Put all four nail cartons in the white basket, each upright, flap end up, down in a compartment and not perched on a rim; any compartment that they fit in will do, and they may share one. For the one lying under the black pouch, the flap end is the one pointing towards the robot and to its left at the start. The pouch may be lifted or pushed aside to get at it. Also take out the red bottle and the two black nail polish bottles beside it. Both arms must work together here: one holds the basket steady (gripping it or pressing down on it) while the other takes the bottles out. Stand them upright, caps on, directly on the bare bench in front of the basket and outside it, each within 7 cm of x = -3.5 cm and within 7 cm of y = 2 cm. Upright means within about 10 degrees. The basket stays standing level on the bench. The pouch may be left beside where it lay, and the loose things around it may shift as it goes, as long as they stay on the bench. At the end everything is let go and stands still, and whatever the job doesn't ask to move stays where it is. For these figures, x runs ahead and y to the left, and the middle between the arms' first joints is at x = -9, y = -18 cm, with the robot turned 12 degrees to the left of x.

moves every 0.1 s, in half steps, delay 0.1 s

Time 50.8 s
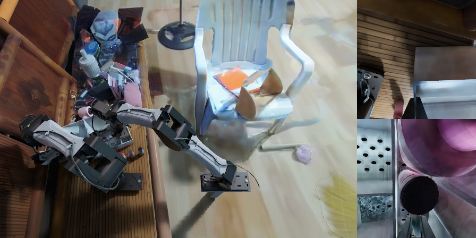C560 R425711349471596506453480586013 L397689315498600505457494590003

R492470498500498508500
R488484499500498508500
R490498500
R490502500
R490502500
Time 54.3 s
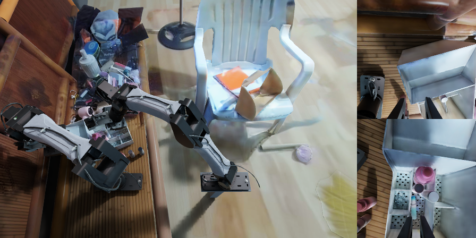C560 R423683342444580480449486585012 L393672318488598516484482597027

R461432491476488539500 L499458514517558525500
R459432492476488539500 L496458517519558525500
R454438495476490539500 L493456519518560527500
R451442498476492539500 L490456522520560529500
R449454500475492537500 L490454524521560532500
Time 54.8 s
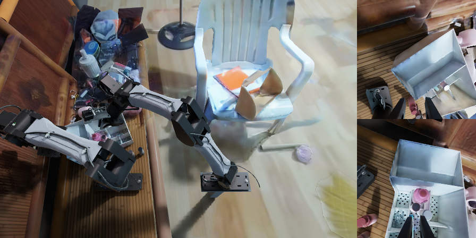C560 R418675340432566467446487583012 L392668318485595527512474596027

R449464500475492535500 L490454526523558532500
R448476502474492533500 L489454528523558532500
R448484502474492531500 L489454530523556534500
R448488504475492529500 L491458531521554532500
R448490504473492528500 L491460529522550530500
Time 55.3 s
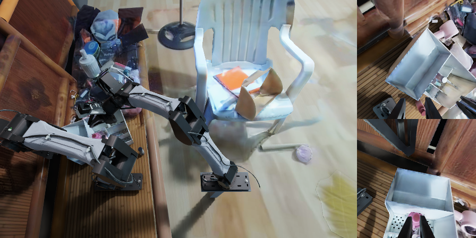C560 R410669339423547456445486582012 L391664321484590541543469585027

R448490504473492528500 L491462527520546527500
R448486504474492531500 L493466527519542525500
R448484502474492531500 L495468530519542525500
R451486498475490529500 L497472528517540523500
R454500495475490525500 L495472528517540523500
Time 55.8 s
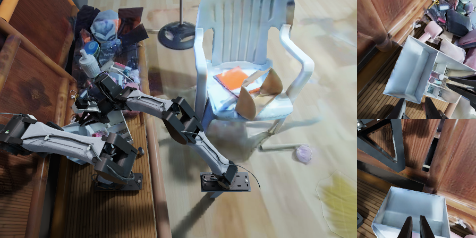C560 R401666339418524448444488582012 L391661324486584553566469568027

R456510496476490521500 L495472528518538521500
R466510494482492516500 L494474523516530518500
R471512491487492511500 L496476524516528518500
R476508490489492510500 L499476522517528516500
R477510492492494508500 L497478522515526516500
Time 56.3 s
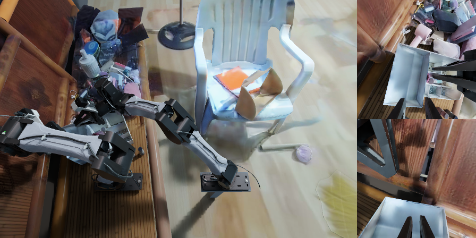C560 R396668339418512443442492581012 L391660327489580559579471554027

R483510494495496505500 L498482524517528516500
R487510495495498503500 L500482527517532516500
R488506497 L502482527519532517500
R488508497 L502486527517532514500
R489512495 L502486525518528512500
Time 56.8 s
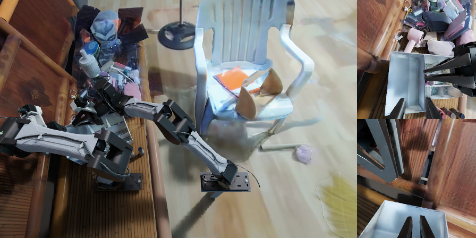C560 R395668339419509443442492581012 L391659329493577564587473542027

R491512496 L501486523514524510500
R491512496 L502486519513516507500
R494508499 L503486515511512507500
L501486513511508505500
R500496502 L501486513511508505500
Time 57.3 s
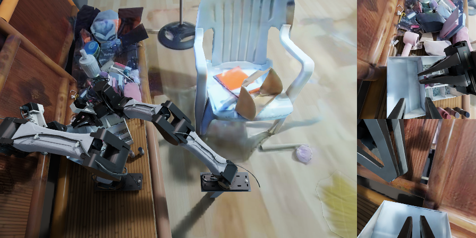C560 R394670338419509442441493581012 L391659330496575566591475533027

R500496502 L501486513509506504500
L502488511508506502500
L501490506506502501500
L499494504
L500496502
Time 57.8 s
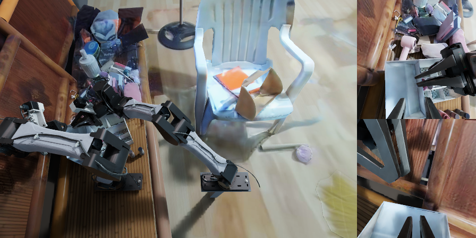C560 R393670338419508442441493581012 L392658332497572569592475530027

hold
hold
hold
R521482507505506503504 L503498497498504501494
R542462514509512506500 L507498496495508503494
R550452516510514509504 L510500494495508503489
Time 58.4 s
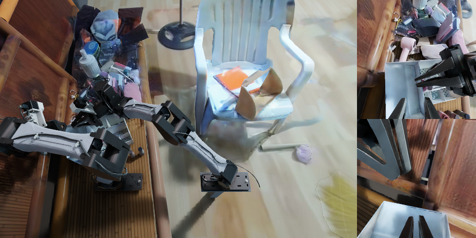C560 R394671338419509442441494581008 L391657332497571570593476529023

R565434528514518510504 L512506495494508501492
R577428539516522512504 L514508491493508496500
R589444542513522507504 L516508492493508496500
R566458534513518507504 L514508491493506494500
R564468534512520503500 L517510490493506494500
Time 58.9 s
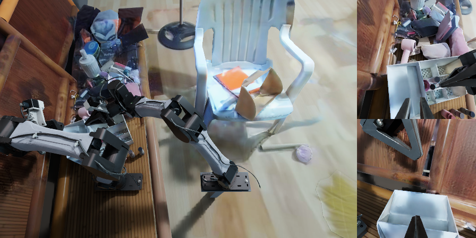C560 R408670341415511448447495585000 L391656332497571570595481524014

R571474531512522501500 L517508490491506496500
R587476533511526498500 L519508490491506496500
R568466535512522503500 L517508490491504494500
R568470533514526501500 L515512489491504494500
R573480528513528499500 L515512487489506493500
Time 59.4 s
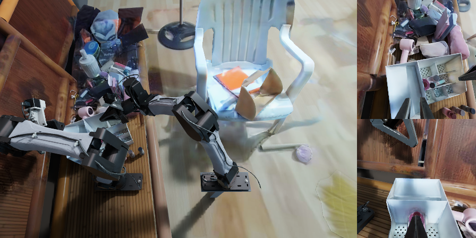C560 R420670347411515457456497590000 L392656332498572570596482521014

R589490525510532494500 L517512488489506495500
R570482527513528499500 L515512487489504495500
R569488521513530497528 L517514488487506495500
R572500509510534494528 L516514485486506497500
R580510503509536490516 L516514485484506496500
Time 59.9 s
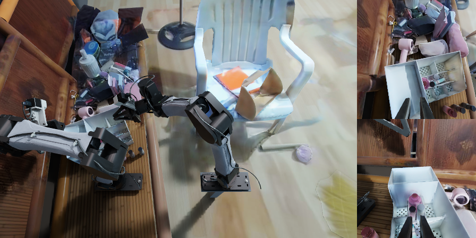C560 R435674349407521472471500596028 L393655332499572569597484517014

R578512500509538488500 L520520486484510498500
R577514496507540487500 L519524488482512500500
R574518491505540487500 L521526489479514501500
R572520482505538487500 L529534492477520503500
R567520477505536487500 L535540498474526504500
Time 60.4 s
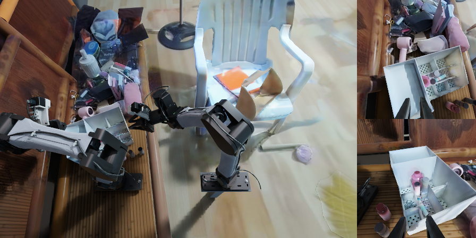C560 R449680345406531487488503599028 L394656332501575566599488511014

R557514477506530491500 L536540496476524505500
R544506478506524493500 L538548497474528506500
R536502480507520498500 L542554498471532509500
R528496488506514499500 L545558503468538513500
R519492496506512501500 L543556502469540517500
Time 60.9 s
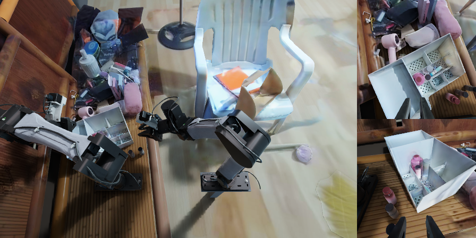C560 R458685339408538499500504600028 L401661336512581558599493490014

R512488503508510502500 L537556499469538519500
R510488502508508502500 L533556498469538519500
R510486500507506504500 L532556497470538522500
R511486498505506503500 L530556497470538522500
R508488500505504503500 L528558496468538521500
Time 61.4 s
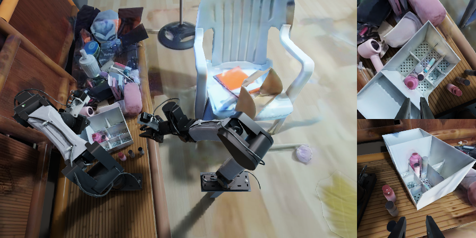C560 R459685339408539502503503600028 L411667341518588543592500461014

R504492501 L525558498468538521500
L523560497468538523500
L523562497468540523500
L521560497468540523500
L521560499469540525500
